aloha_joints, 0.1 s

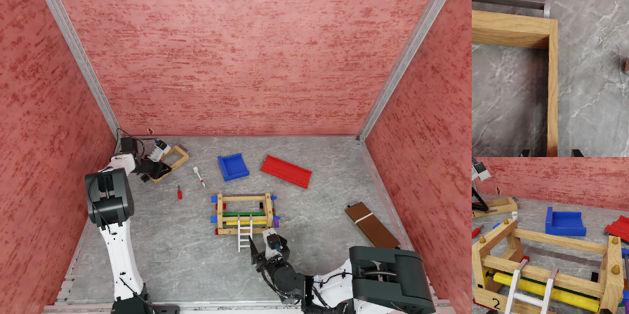R joints 77 94 15 68 57 9, 204 -38 127, 93 34 -12, 35 -94 2, 66. L joints 14 137 103 -31 40 43, 543 325 30, 45 -55 -70, -67 -73 15, 25. Camera -101 51 885, 63 -2 -77, -1 -100 1
[0.237, 2.391, 1.790, -0.543, 0.705, 0.755, 0.27, 1.351, 1.636, 0.257, 1.179, 0.994, 0.156, 0.69]

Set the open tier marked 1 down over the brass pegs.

[0.220, 2.422, 1.813, -0.523, 0.704, 0.749, 0.26, 1.351, 1.636, 0.257, 1.179, 0.994, 0.156, 0.70]
